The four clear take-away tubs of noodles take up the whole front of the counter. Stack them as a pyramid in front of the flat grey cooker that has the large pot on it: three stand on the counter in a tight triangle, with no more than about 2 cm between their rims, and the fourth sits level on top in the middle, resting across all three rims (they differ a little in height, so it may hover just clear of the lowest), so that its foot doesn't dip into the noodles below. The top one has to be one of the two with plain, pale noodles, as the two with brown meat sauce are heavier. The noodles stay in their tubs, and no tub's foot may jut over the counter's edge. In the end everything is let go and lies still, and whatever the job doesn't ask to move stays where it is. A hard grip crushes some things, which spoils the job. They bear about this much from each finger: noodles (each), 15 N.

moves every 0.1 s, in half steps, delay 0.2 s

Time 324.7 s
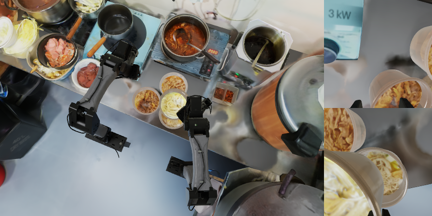C579 R532771296490594532562531428008 L473779346532594512593471477039

R482536542507514490493
R505542527507514490493
R516534517505512489493
R521532508502510487493
R520520505502508487493
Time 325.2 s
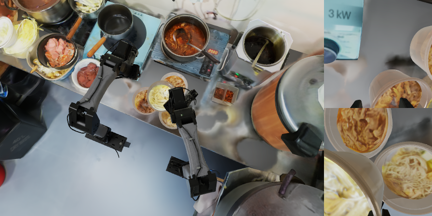C579 R518775306487593534563534430008 L473779346532594512593471477039

R520520505502506487493
R519520502500506487493
R520522501500506487493
R518528500499506488493
R513532500500504491493
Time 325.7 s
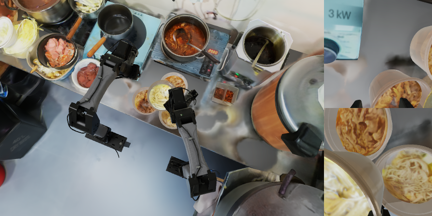C579 R518776307488593535562534430008 L473779346532594512593471477039

R508522502
R503510504
R504504502501500498532
R504504497499500497532
R506506492497500496522
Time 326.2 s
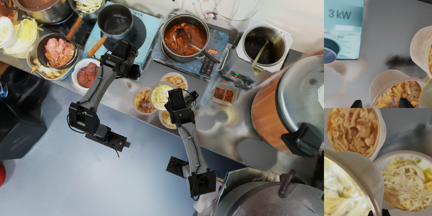C579 R520780307492593536562532429012 L473779346532594512593471477039

R507510481491500496500
R508512479489500495500
R508512479489500495500
R511488477491500496500
R510464478491500496500
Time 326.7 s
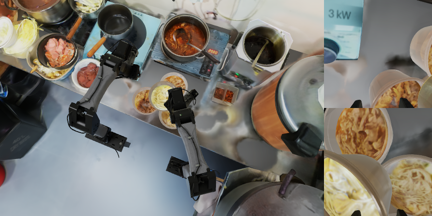C579 R519779309491592539562535430038 L473779346532594512593471477039

R530432470
R548408465
R570424447
R581444435
R564468437494492499500
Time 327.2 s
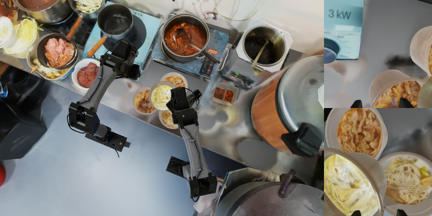C579 R524770306493593537561533428038 L473779346532594512593471477039

R542478449495488502500
R515486469496486505500
R499490484497486505500
R491492491499488506500
R491490496500490504500
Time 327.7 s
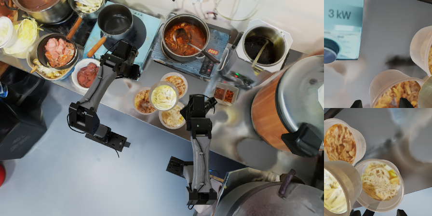C579 R537765297497594535560530425038 L473779346532594512593471477039

R492490498500492504500
R492490498502492505500
R494490499502494505500
R496494500
R497494501
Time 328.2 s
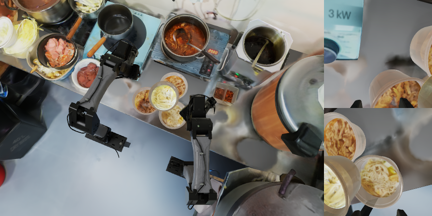C579 R536765296495594534562530427038 L473779346532594512593471477039

R497496501
hold
hold
hold
hold
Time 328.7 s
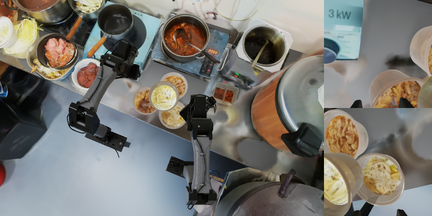C579 R535764296493594535563531429038 L473779346532594512593471477039

hold
hold
hold
hold
hold
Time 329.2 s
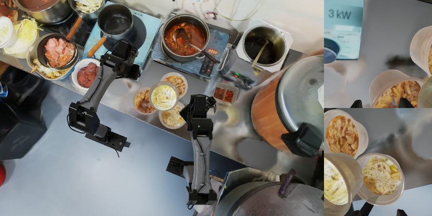C579 R535764296493594535563531429038 L473779346532594512593471477039

hold
hold
hold
hold
hold
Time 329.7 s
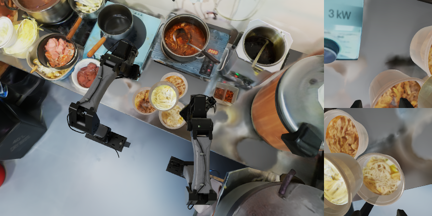C579 R535764296493594535563531429038 L473779346532594512593471477039

done
